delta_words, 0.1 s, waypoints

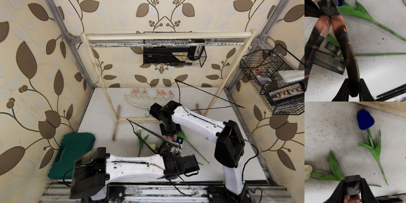R 105 695 341, 19 98 11, 96 -20 18, 24. L 104 700 206, 18 85 49, 93 1 -36, 16. Camera 802, 0 77 64, 100 0 0

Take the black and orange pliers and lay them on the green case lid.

R left 1 tipaway 0 close 24 L up 1 tipaway 0 close 16
